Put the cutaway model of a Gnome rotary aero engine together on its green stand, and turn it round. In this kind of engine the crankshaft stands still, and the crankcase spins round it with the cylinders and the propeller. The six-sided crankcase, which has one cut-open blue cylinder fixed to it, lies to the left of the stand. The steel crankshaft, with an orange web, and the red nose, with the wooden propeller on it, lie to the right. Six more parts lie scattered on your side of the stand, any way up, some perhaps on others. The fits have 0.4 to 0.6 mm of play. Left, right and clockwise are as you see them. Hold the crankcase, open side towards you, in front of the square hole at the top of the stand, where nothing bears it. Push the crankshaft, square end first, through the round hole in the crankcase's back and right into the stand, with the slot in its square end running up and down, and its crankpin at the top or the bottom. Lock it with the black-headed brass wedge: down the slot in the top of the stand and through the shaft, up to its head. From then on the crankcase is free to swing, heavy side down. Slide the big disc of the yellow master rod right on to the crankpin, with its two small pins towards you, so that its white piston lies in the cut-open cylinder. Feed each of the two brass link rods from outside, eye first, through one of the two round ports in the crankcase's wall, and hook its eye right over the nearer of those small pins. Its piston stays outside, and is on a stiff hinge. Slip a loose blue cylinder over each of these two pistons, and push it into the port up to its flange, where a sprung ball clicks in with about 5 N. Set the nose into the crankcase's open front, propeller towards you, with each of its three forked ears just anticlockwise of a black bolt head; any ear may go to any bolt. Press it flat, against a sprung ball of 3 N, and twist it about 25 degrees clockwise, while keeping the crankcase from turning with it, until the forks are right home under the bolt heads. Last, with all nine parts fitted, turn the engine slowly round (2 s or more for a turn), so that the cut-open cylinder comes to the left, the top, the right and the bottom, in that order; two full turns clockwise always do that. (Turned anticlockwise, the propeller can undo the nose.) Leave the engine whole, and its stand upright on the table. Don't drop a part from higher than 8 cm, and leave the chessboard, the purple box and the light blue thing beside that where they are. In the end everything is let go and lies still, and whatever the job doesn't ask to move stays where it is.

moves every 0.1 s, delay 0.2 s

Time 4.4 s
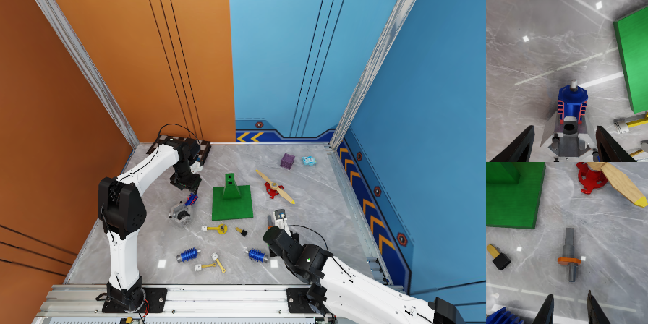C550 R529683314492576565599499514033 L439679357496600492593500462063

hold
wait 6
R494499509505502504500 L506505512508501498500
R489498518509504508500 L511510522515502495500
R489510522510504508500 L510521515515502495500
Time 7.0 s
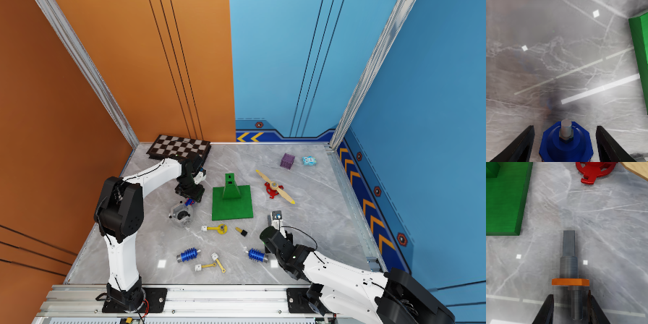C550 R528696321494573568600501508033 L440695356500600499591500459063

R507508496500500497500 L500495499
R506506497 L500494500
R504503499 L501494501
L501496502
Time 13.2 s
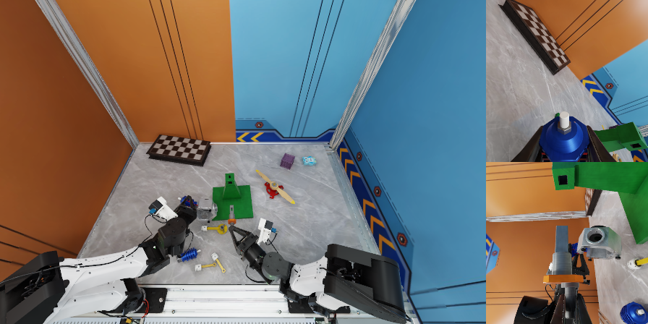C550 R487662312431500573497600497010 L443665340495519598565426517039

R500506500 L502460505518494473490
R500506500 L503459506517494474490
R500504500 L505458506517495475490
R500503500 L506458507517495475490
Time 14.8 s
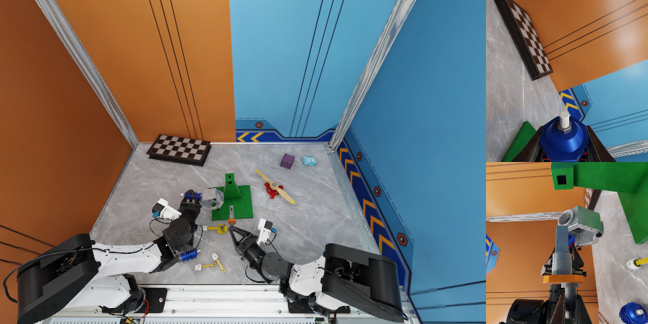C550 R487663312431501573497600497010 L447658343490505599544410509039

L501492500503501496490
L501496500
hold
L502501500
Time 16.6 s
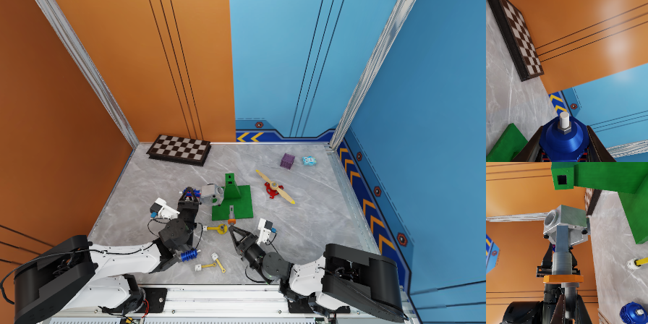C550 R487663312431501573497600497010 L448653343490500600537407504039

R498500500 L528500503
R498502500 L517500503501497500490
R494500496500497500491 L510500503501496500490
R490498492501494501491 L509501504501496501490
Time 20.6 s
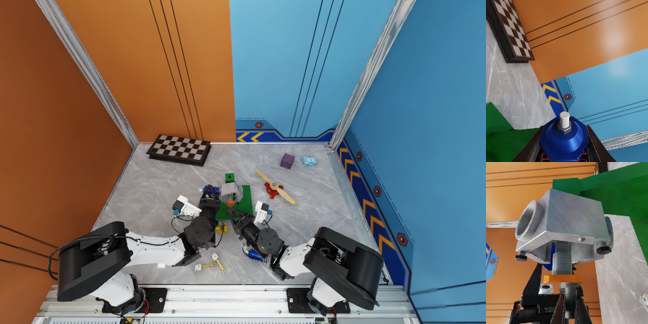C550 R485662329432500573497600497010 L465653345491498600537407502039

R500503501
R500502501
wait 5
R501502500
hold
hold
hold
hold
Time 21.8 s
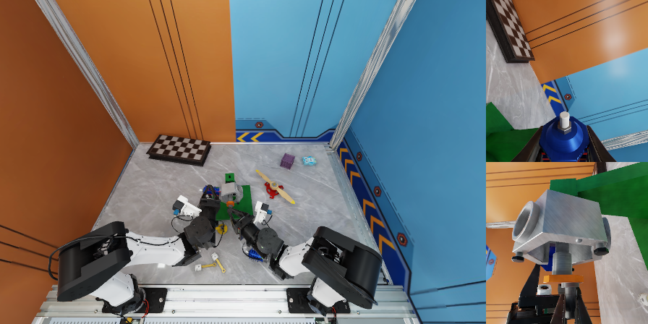C550 R485663329432501573498600497010 L465653345491498600537407502039

hold
R501501501
R501501502500501500491
R500501502
R499499502
R499497502
R499496502
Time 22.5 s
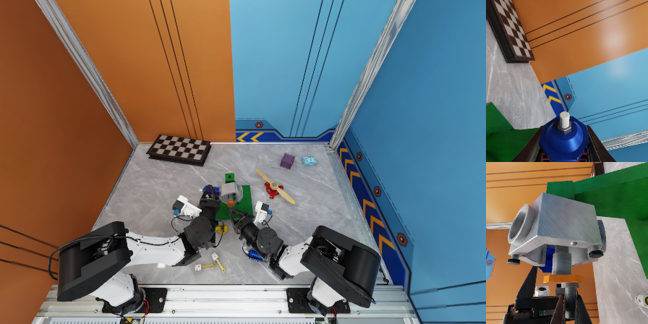C550 R485664329432502574499600496010 L465653345491498600537407502039

R497496501
R495495500501498501491
R497495502
R500496504
R501497505
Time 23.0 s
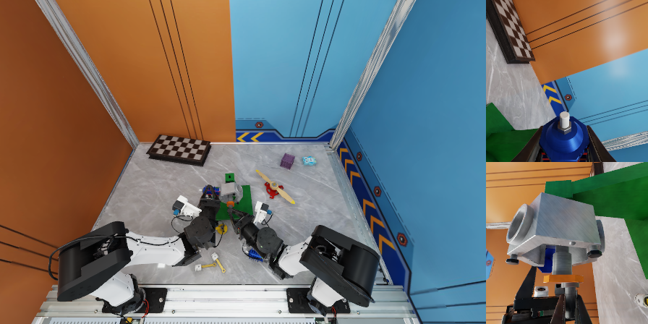C550 R485664329432502573499600496010 L465653345491499600537407502039

R500497505
R500497506501500500491 L502500500500502499490
R500497509 L501500501
R499496511 L500500503
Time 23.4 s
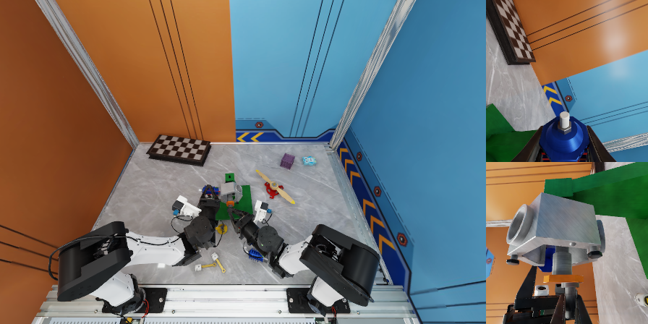C550 R485664330430502572499600496010 L464653345490499599537407502039

R499497511 L501500503500501499490
R500497513 L502500503
R502497514 L504501503
R502498513 L504501502
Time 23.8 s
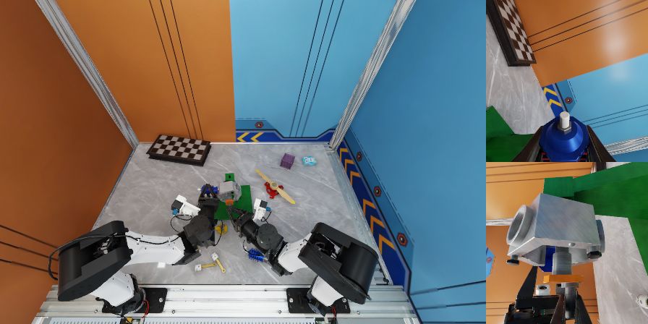C550 R484664331429502570498600496010 L463653346488499599536407503039

R502498513501503500491 L505501501
R500500500500500500491 L500500500500500500490
hold
hold
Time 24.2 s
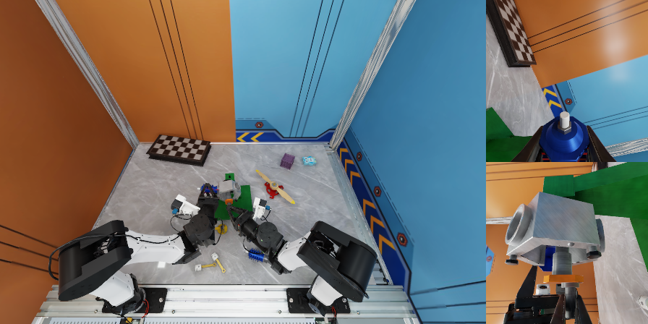C550 R484664332428501569498600496010 L463653347488498599535407503039

hold
R503499498500503500491 L503500498500502500490
R506499495500506499491 L507500496500503500490
R507498493500506499491 L508500495500503500490
R507498491500505500491 L508501495500503500490
R505497491501503500491 L506501496500503501490
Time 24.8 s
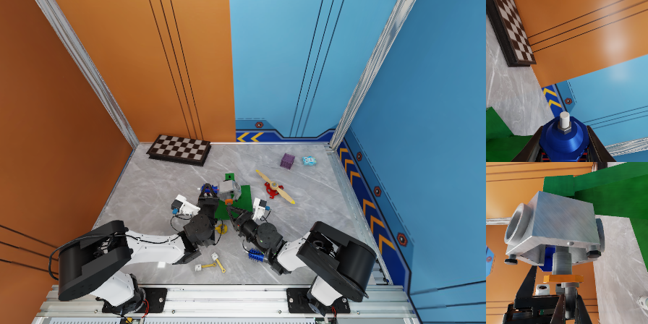C550 R484664331429502570498600496010 L463653346489498599535407503039

R504498491 L504501497
R503497492 L502501498
R502497494
R503496498
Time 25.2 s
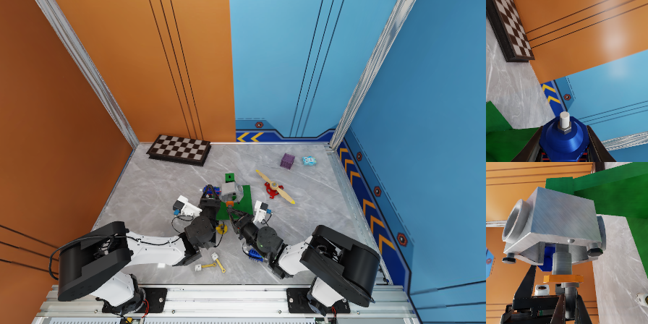C550 R485664329431502572499600496010 L465653345491499600535407502039

R504497501
R504497501
R503497500
R503497499
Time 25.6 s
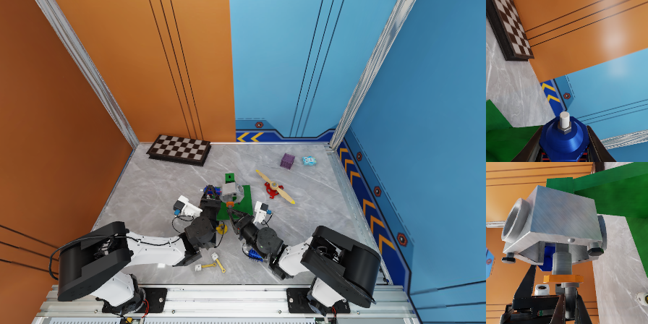C550 R485664329431502573499600496010 L466653345492499600535407501039

R503497499
R502497499
R503497499
R502497499
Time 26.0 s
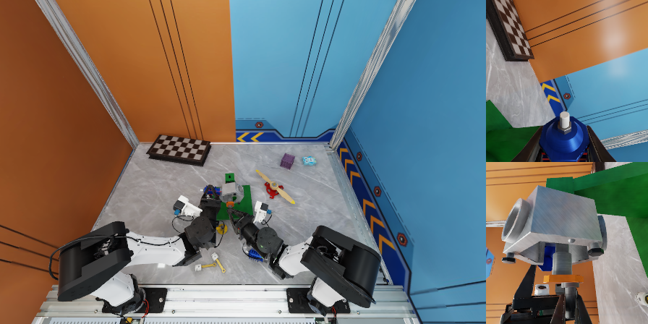C550 R485664329431502572499600496010 L466653345492498600536407501039

R502497499
R501497499
R500498499
hold
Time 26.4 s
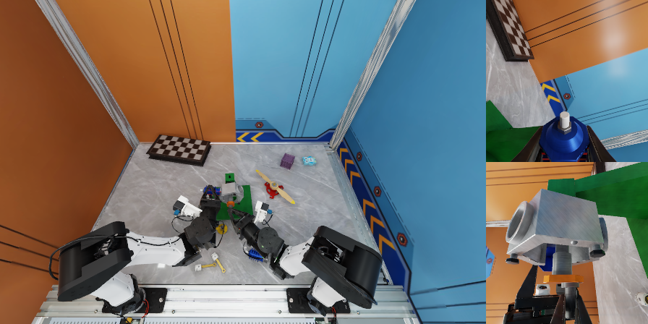C550 R485663329431501573499600497010 L466653345492498600536407501039

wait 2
R502500499500501500491
R503500499
R503500499
hold
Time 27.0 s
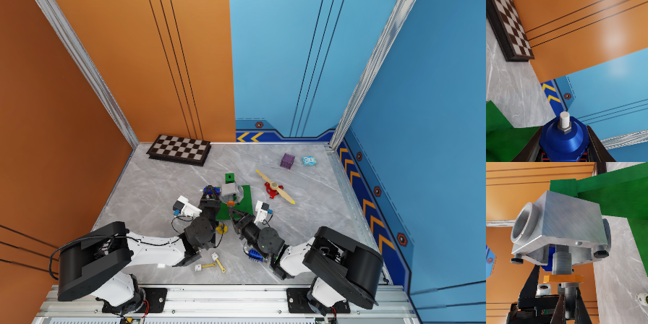C550 R486663329431501573499600497010 L465653345492498600536407501039

hold
hold
hold
R500499501
R500500502
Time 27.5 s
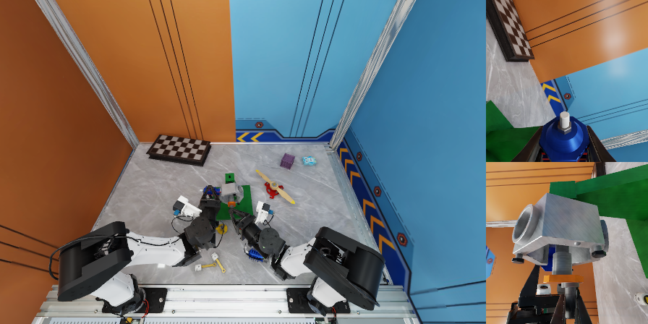C550 R486663329432501573499600497010 L465653345492498600536407501039

R500500502
R499500502
R499501503
R499501503499501500491
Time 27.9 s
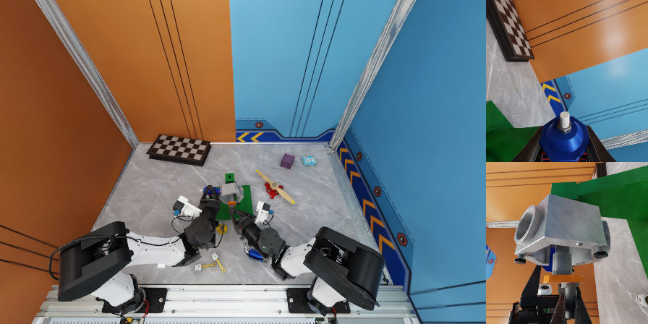C550 R486663329432501573498600497010 L465653345492498600536407501039

R497502503499500499491
R496502502499499499491
R497502504
R498501505
R498501507 L501500500
R497501508
R496501510 L500500502
R496501513 L499500504
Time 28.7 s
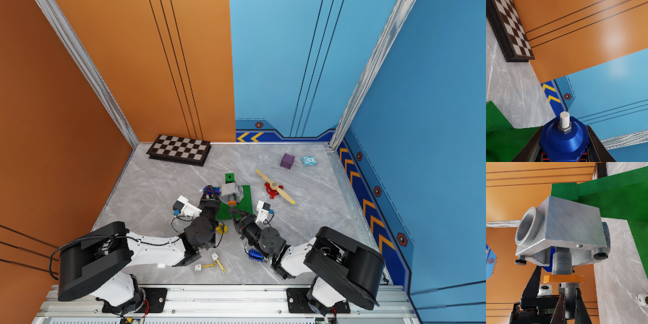C550 R487663329431501573498600497010 L465653345492498600536407502039

R496501514 L499499505
R496501516 L500500504500500499490
R496501517 L502500504
R497502516 L503500504
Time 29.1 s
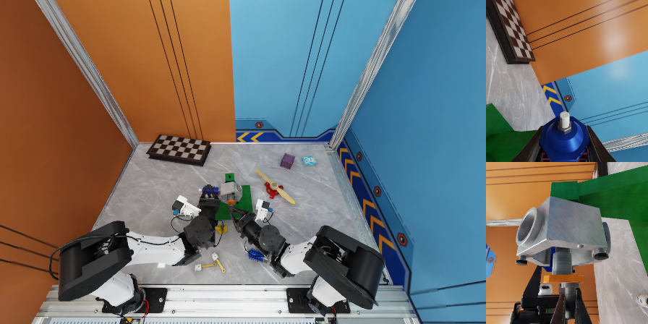C550 R486662330430501572499600497010 L464653346490498599536407502039

R498501517 L503499504
R499501517 L504499504
R500500518500503500491 L505498503
R500500500500500500491 L500500500500500500490
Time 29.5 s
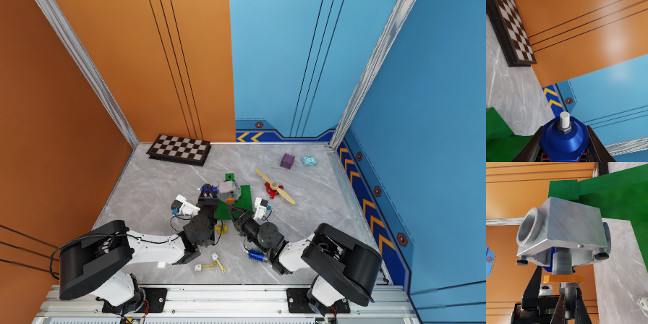C550 R485663332429501571499600497010 L463653347488499599536407503039

L500500500
hold
hold
R503501498500503500491 L503500498
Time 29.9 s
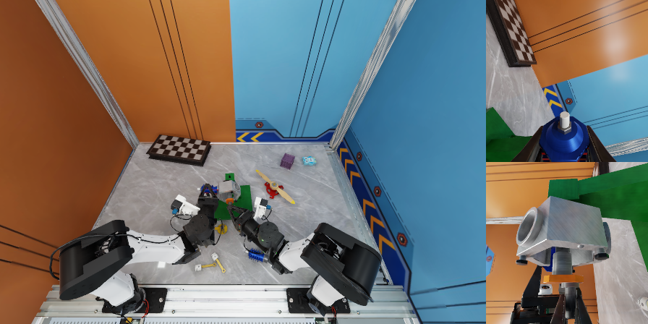C550 R485663332429501570499600497010 L463653347488499599536407503039

R504501495499505500491 L505500496500502500490
R503501492499505500491 L505500496
R500499490 L505499497
R498501490499500500491 L503499498
R498503493 L502499499
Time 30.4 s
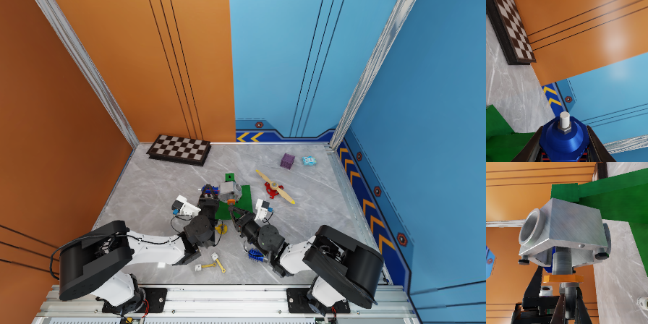C550 R486662330432501573499600498010 L464653346490499599536407502039

R498504495 L502499498500501500490
R497504496 L503498498
R498504499 L503498498
R498504502499499499491 L502498499
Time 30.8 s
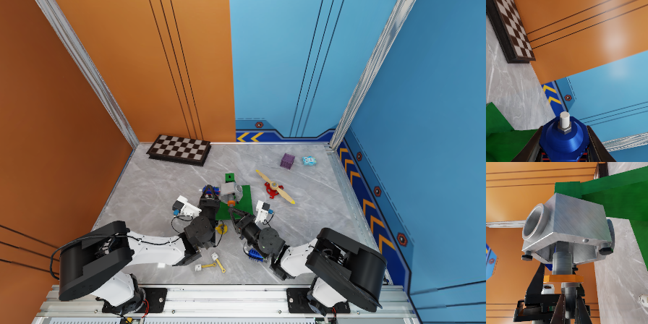C550 R486662329432500574498600498010 L465653345491499600536407502039

R498504502
R497504500
R497504500
R497504500
R497504500
R497504500
R497504500
R498504501 L500498500
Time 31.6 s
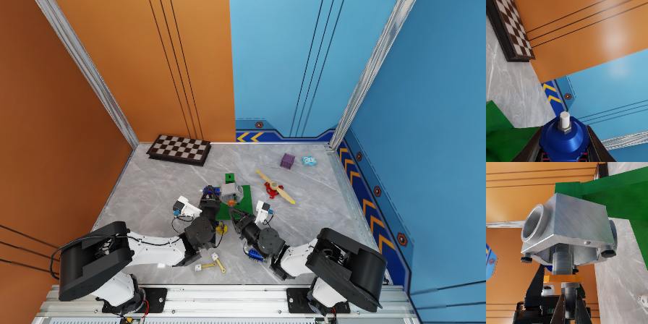C550 R486662329433500574498600498010 L465653345491499600536407502039

R498504500 L500497500
R498502500 L500497500
R498500500 L500497500
L500497500
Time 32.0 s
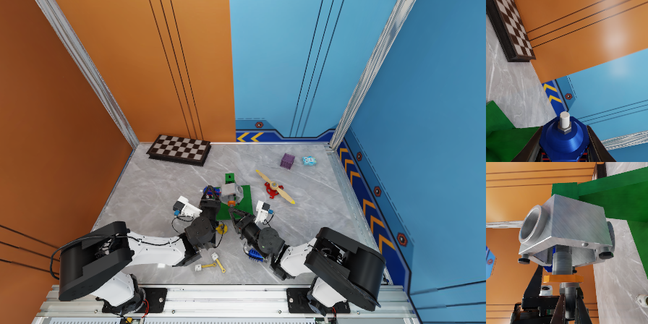C550 R486663329432501574499600497010 L465654345491499600537407502039

L500497500
L500498500
hold
hold
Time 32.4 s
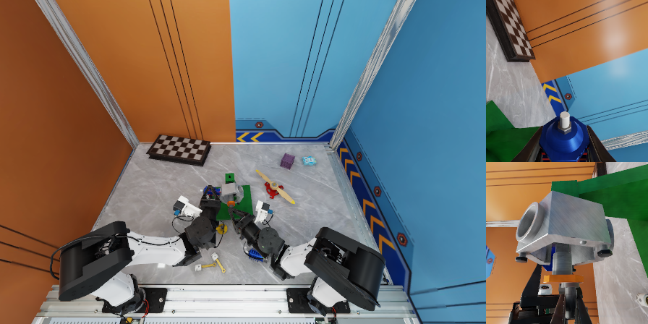C550 R486662329432501573499600497010 L465653345491499600536407502039

hold
hold
hold
hold
hold
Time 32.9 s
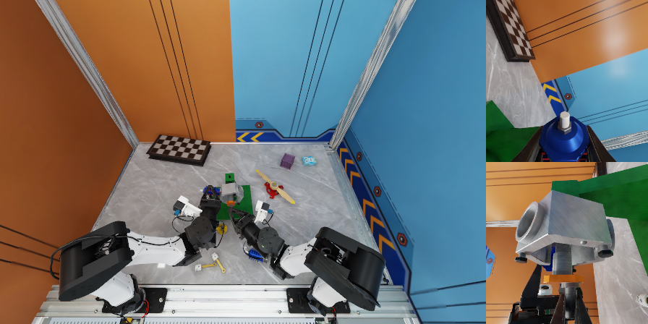C550 R486662329432501573499600497010 L465653345491499600536407502039

hold
R500502500
R500503500499501499491
R501503500
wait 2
R500498499
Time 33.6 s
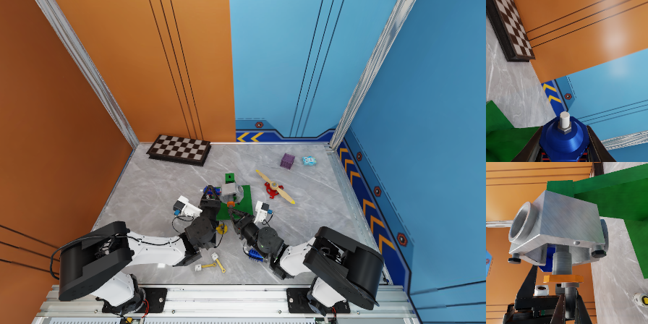C550 R486664329432503573501600496010 L465653345491499600536407502039

R500498499
R501498499
R501497500
R501498500
R501498500
R501497500
R501498500
R501498500
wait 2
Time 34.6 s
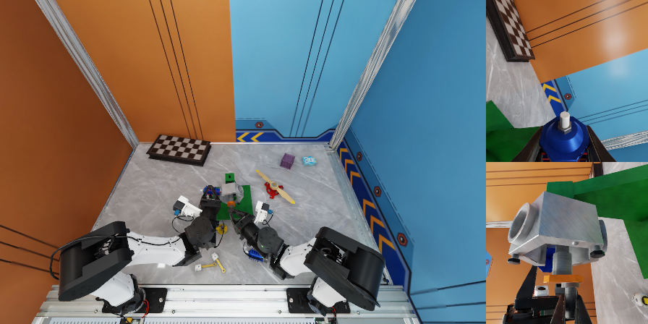C550 R486664329432503573501600496010 L465653345491499600536407502039

R500498499
R500498498501499501491
R500498498
R499500498
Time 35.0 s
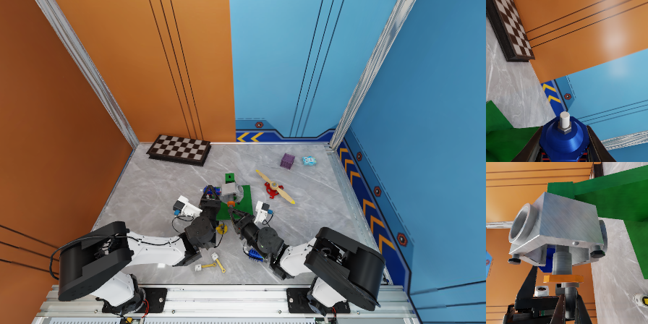C550 R486663329433503574500600496010 L465653345491499600536407502039

R499500498
R499500498
R499500498
R499500498
R499502498
R500502499
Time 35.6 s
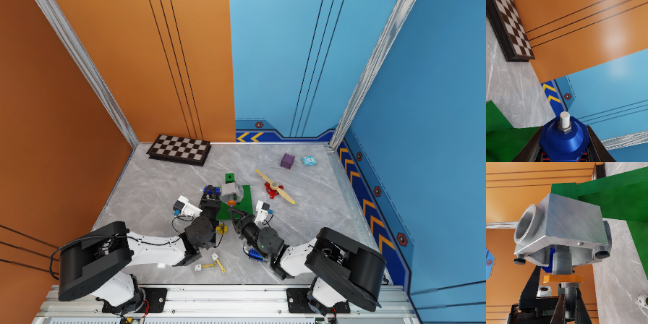C550 R486663329433502574499600497010 L465653345491499600536407502039

R500503499
R500504499
R500504499
R500504500
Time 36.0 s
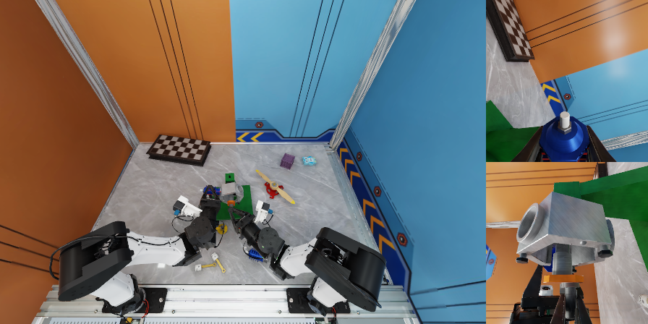C550 R486662329432501574498600498010 L465653345491498600536407502039

R500504500
R500503500
hold
hold
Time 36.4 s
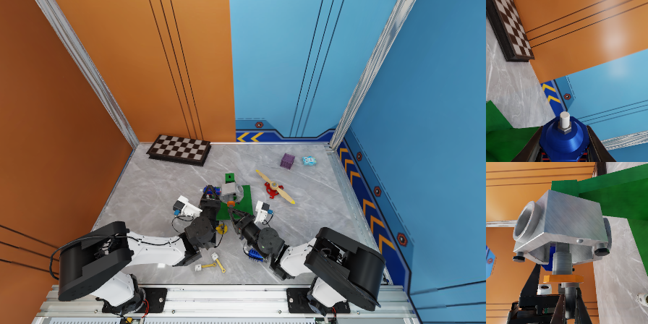C550 R486663329432501573499600497010 L465653345491498600536407502039

hold
R500500502
R501500504500501500491
R500500504
R500500504
R499498504
R499497504
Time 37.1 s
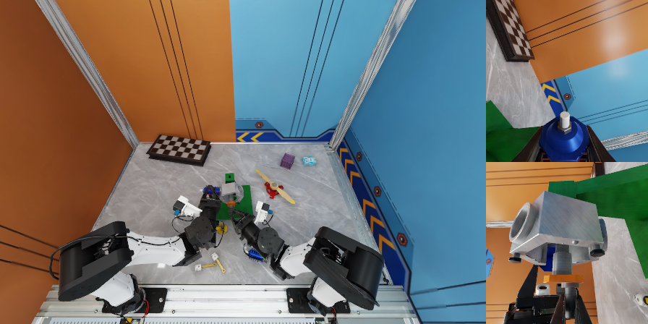C550 R486664329432502573500600497010 L465653345491498600536407502039

R497497503500500500491
R495498502500499499491
R497496504
R499495506
R500493506
R499491507502499501491
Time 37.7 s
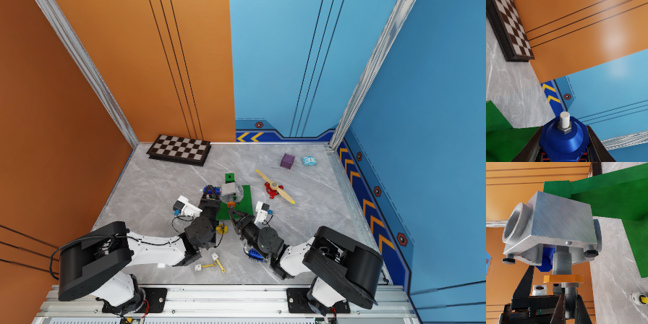C550 R486665329431504573501600496010 L465653345491498600536407502039

R498491508 L501500500
R498491511 L500500502
R498491513 L499500504
R497491514502502501491 L499500505
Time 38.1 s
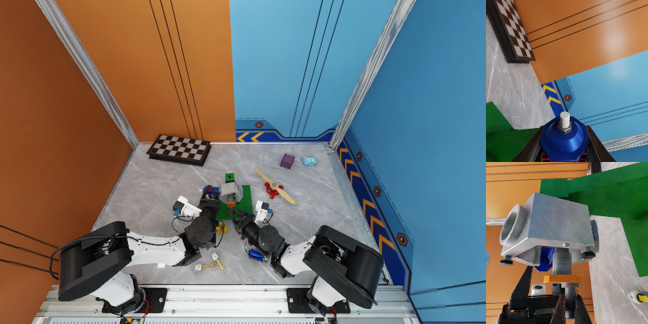C550 R486665329429505571502600495010 L465653345490499600536407502039

R498491516502503501491 L501500504
R499491517502504501491 L502500504
R500491516502504501491 L504500503
R501491516502504501491 L504500503
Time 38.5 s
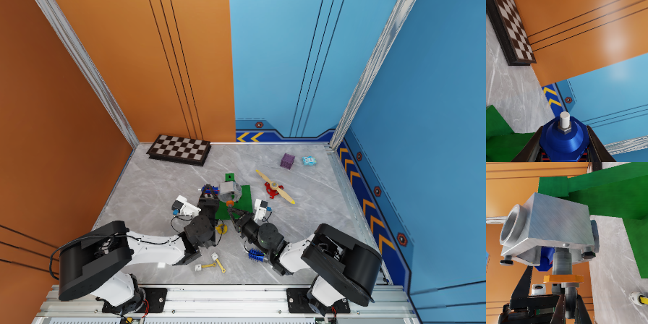C550 R485665331428505569502600495010 L463653346488499599536407503039

R502491517502505501491 L504500503500502500490
R502491518502505501491 L505500503
R500500500500500500491 L500500500500500500490
hold
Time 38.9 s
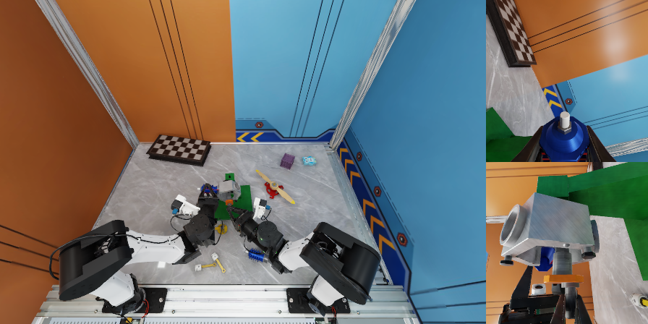C550 R484665332427505569502600495010 L463653347488498599536407503039

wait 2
R502498499500503500491 L503500498500501500490
R504497497501505500491 L506500496500503500490
R505495496501506500491 L508500495500503500490
R506492495502507501491 L508500494500504500490
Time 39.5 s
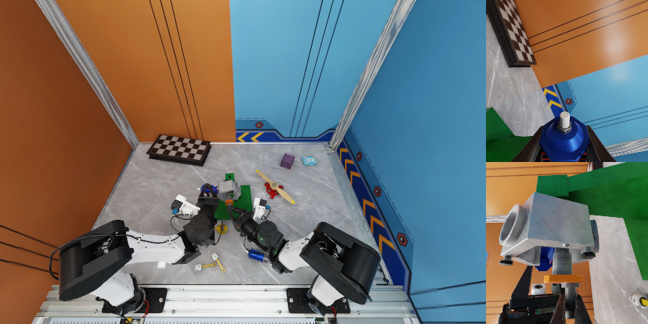C550 R484665331427505569502600495010 L463653347488498599536407503039

R505488495503505502491 L505500496
R504488495503504502491 L503500498
R502489494503503502491
R501489495503502502491
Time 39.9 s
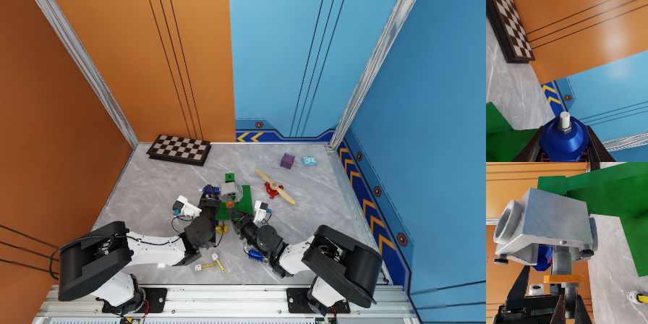C550 R485666329430506571503600495010 L465653345491498600536407502039

R500490497502501502491
R503489502502502502491
R504489505503503502491
R504490505502502501491
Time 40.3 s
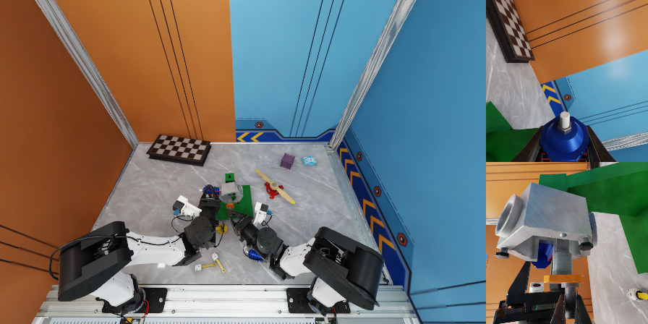C550 R485665328430505572502600495010 L465653345491498600536407502039

R503491504502502501491
R502492503502502501491 L500502499
R501492502 L499502499
R501492502
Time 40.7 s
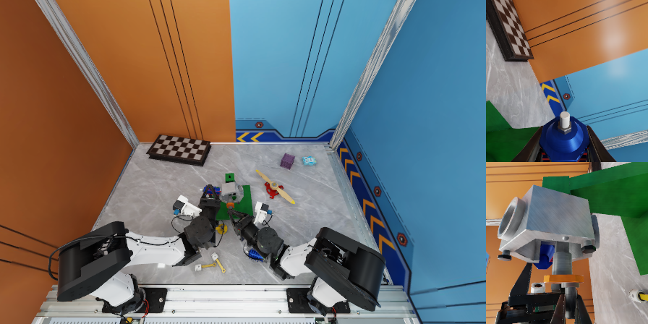C550 R485665328431505572502600495010 L465652345492498600535407501039

R501492503
R501493502
R500495502
R500497502
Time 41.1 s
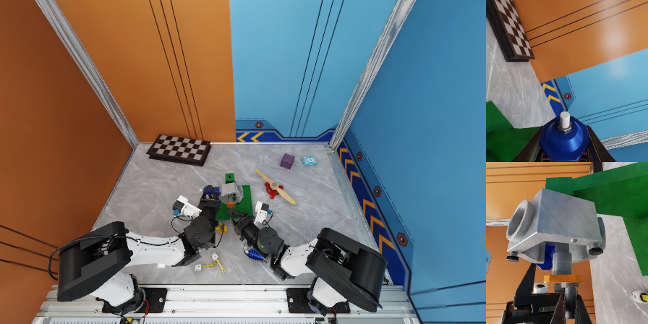C550 R486664328431504572501600496010 L465653345492499600536407502039

R499498502
R499499501
R499498501
hold
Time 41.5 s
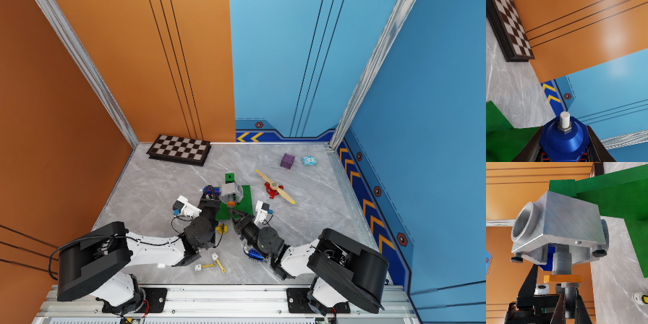C550 R486663329432503573501600497010 L465653345492499600536407502039

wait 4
R501500500
R502501500
R502501499
R501501499
R501501498
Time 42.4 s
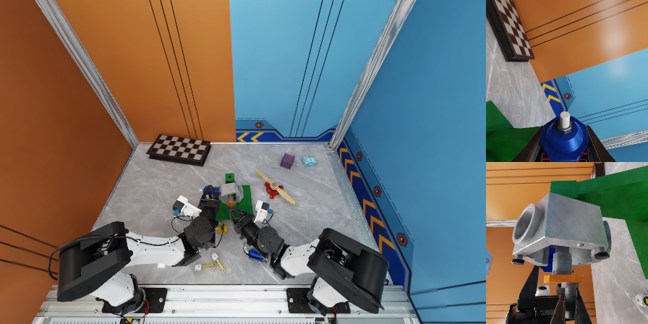C550 R486663329432503573501600497010 L465653345492499600536407501039

R501501498
R501501498
R501501498
R501501498
R501501498
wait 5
